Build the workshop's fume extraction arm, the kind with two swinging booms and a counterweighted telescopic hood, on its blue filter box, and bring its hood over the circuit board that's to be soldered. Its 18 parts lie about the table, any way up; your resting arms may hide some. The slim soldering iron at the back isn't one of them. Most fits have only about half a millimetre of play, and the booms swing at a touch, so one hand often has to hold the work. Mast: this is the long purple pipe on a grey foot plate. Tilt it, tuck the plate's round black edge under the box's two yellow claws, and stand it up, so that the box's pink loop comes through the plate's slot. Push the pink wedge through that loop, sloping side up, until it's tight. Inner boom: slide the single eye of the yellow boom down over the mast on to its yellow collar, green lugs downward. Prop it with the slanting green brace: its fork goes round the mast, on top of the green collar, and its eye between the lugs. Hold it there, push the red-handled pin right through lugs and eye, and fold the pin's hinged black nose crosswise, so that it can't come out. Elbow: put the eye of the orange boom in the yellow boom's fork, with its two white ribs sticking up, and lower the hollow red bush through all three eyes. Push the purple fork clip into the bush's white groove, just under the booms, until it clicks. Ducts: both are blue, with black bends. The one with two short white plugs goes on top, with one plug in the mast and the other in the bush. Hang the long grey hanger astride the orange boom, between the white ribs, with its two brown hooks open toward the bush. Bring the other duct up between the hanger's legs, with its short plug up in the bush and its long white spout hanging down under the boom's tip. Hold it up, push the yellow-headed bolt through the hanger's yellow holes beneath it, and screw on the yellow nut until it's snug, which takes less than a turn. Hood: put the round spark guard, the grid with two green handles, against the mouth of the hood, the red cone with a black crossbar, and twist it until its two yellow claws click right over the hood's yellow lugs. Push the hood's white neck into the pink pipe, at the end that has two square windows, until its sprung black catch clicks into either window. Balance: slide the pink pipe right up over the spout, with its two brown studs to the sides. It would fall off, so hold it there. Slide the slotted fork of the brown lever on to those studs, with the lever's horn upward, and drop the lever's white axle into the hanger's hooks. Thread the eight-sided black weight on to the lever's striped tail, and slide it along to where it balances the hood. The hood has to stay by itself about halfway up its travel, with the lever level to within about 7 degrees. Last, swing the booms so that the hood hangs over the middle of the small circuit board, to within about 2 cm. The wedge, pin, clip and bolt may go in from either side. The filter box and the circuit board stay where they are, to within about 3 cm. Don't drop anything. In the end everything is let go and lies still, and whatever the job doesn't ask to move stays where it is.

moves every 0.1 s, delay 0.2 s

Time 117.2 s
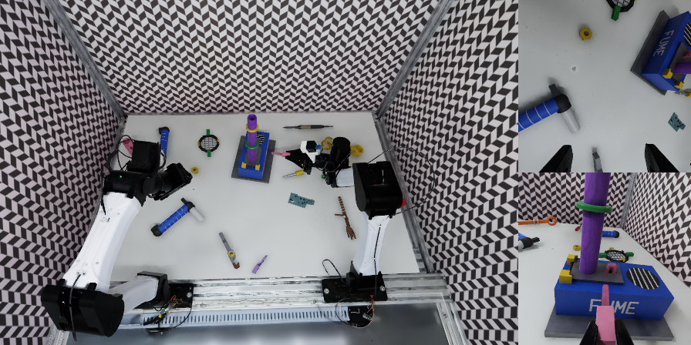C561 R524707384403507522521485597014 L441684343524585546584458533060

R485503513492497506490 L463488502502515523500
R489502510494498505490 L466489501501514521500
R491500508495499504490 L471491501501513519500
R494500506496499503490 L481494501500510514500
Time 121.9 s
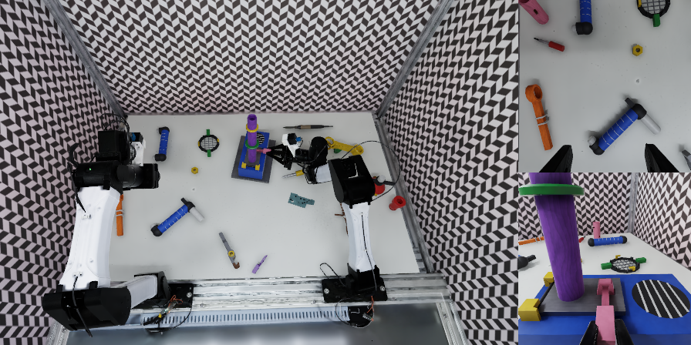C561 R508713391401500516516501599014 L418676342499589546600499503060

R492501502
R492501502
R493501502
R494501502
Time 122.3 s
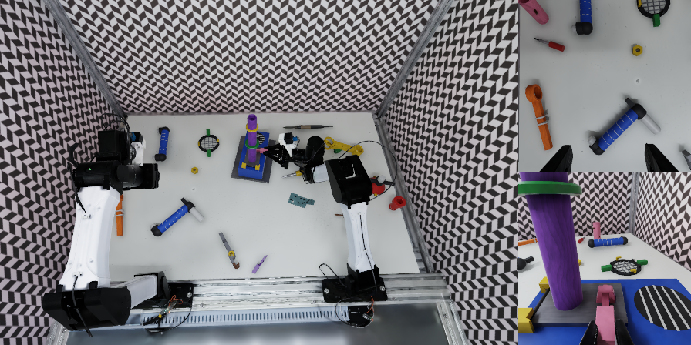C561 R505713391401500516516501599014 L418676342499589546600499503060

R494501502
R495501501
R495501501
R495501501
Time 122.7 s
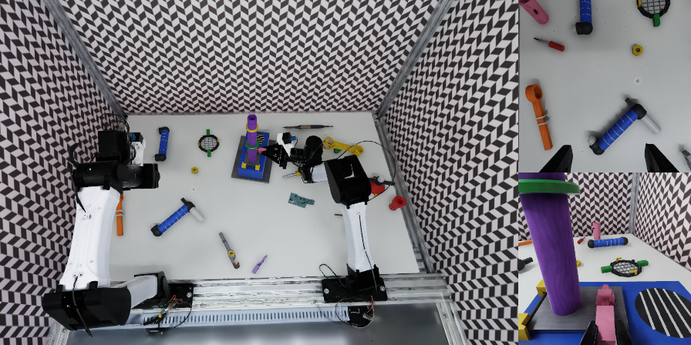C561 R504713392401500516516501599014 L418676342499589546600499503060

R495501501
R495501501
R496501501
R496501501
R496501501
R496501501
R496501501
R497501501
R498501500
R498501500
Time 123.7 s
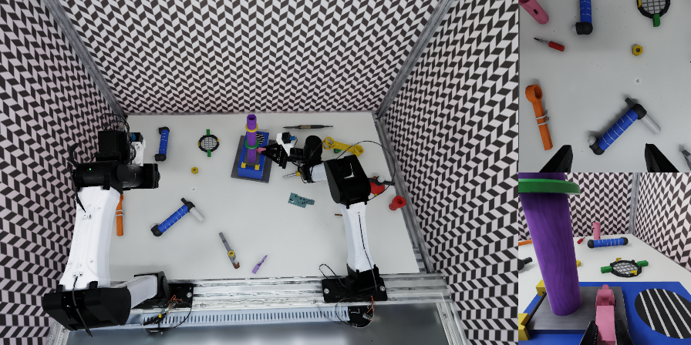C561 R503713392401500516516500599014 L418676342499589546600499503060

hold
hold
hold
R500501499499500500514
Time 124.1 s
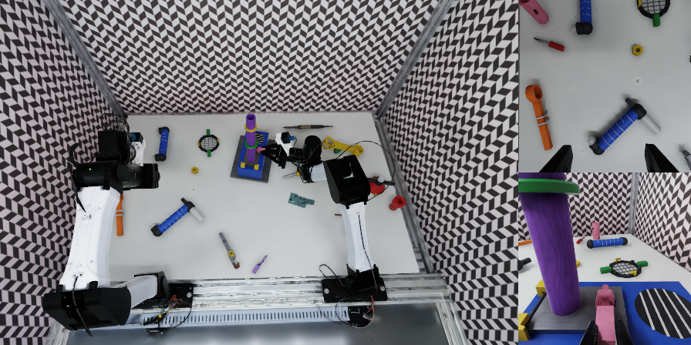C561 R503713392401500516516500599014 L418676342499589546600499503060

R500501499499500500514
R500501499499499500512
R504503497
R506504497
R506504497
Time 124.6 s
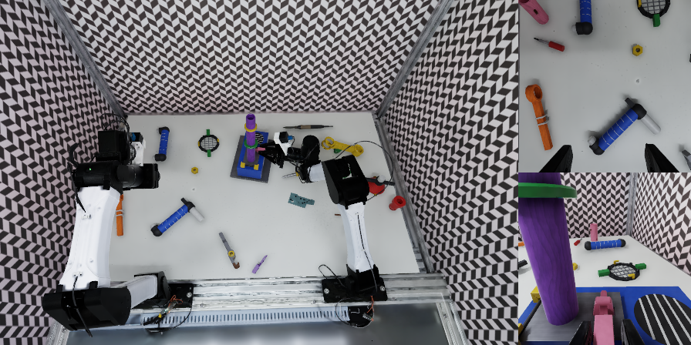C561 R501712393402500518518500598026 L418676342499589546600499503060

R506504497
R506504497
R504504497
R502503498
R502503499
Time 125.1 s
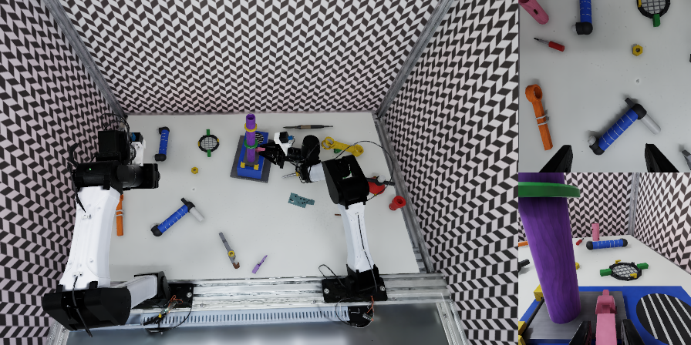C561 R501712392401500516516500599026 L418676342499589546600499503060

R501502500
R501502500
R501502501
R501502501
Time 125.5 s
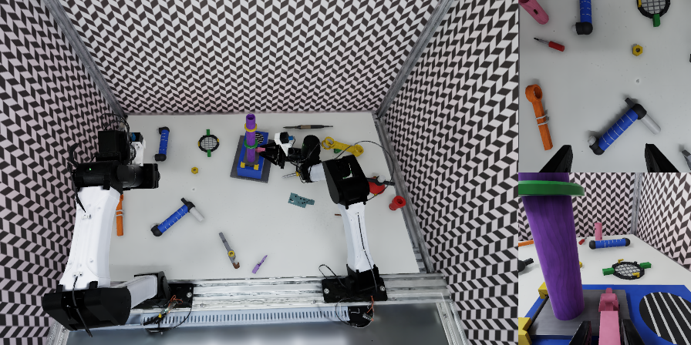C561 R502712391401500515515500599026 L418676342499589546600499503060

R501502501
R501502501
R501502501
R501502501
R501502500
R501502501
R507502500
R514502498
R523502496499502500500
R528500495499502500500
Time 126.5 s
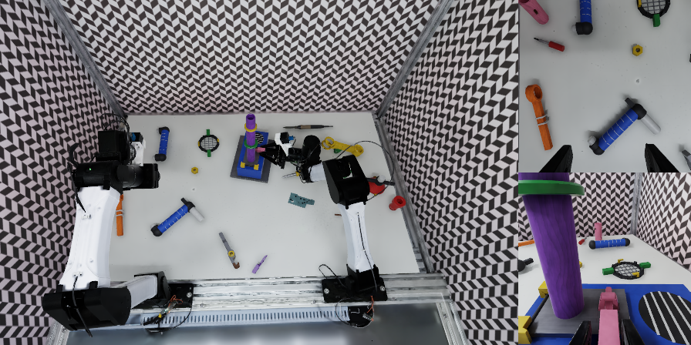C561 R502713391401500515515501599026 L418676342499589546600499503060

R528493495495508502500
R525481498494513503500
R521464502496517505500
R520444510500521506500
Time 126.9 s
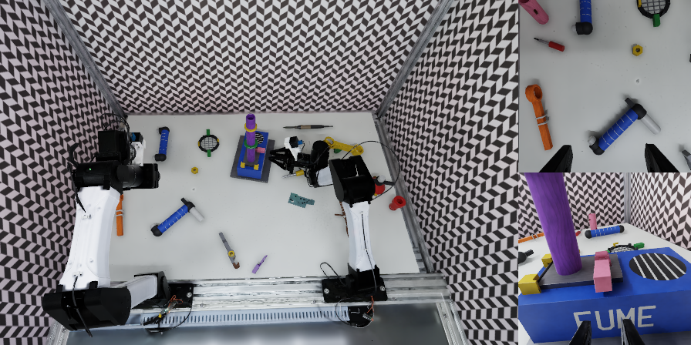C561 R512721389402504521521512597026 L418676342499589546600499503060

R521432516503523507506
R523431518504525507506
R524435518503526507500
R524439517502526506500
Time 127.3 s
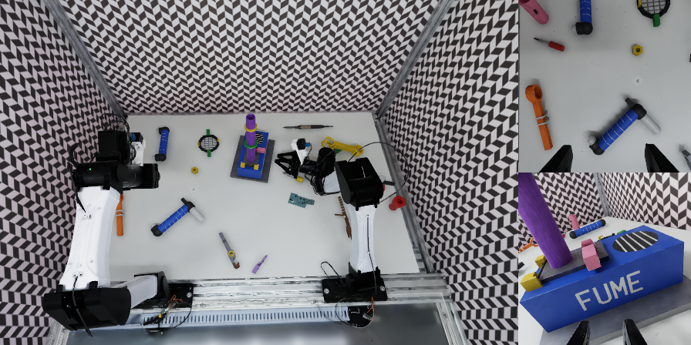C561 R518720388407508535536527589029 L418676342499589546600499503060

R524441517501527506500
R525443517500527506500
R526447516499527506500
R526451515498526507500
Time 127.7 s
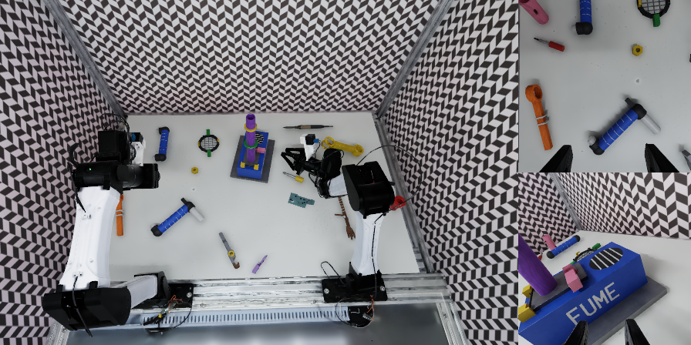C561 R525712391419510558557537573031 L418676342499589546600499503060

R527455513497526507500
R527457512497527506500
R527459511496527506500
R526459510496526506500
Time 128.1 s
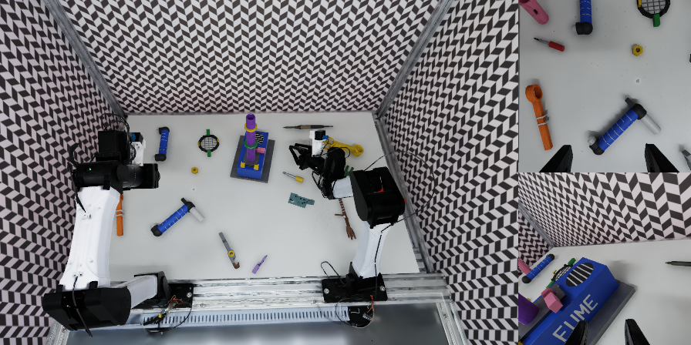C561 R533708394436516575572546552031 L418676342499589546600499503060

R526462508496525506500
R527465507496525506500
R527468506495526506500
R526468505495526506500
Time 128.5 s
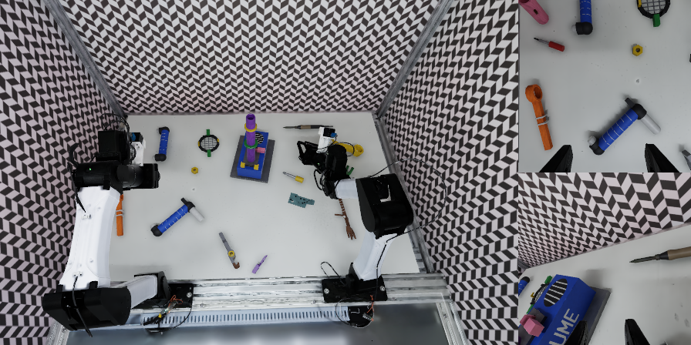C561 R542706397456526586581553526031 L418676342499589546600499503060

R526466506496525506500
R526462508497525506500
R526460510499526506500
R526460509499526505500
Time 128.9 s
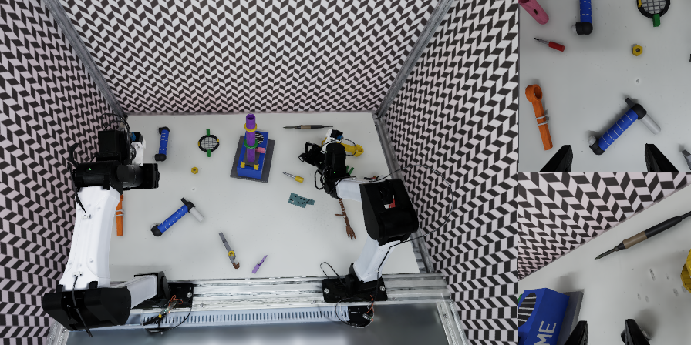C561 R550710396476541588583556496031 L418676342499589546600499503060

R525461508499526505500
R526462507498526505500
R526462507498526505500
R525464507498526505500
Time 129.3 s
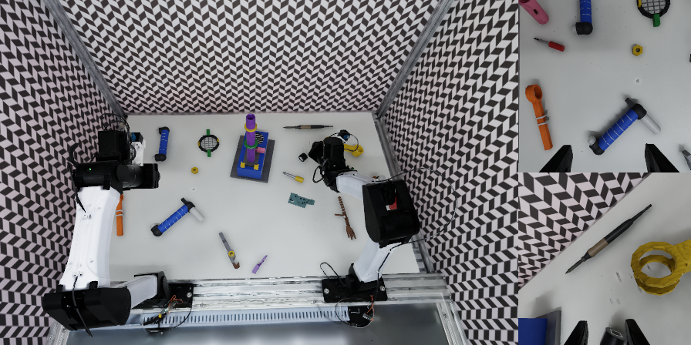C561 R558711397497552585577555469031 L418676342499589546600499503060

R526468506498526505500
R527474506497527505500
R528482506495527504500
R528487505494527504500
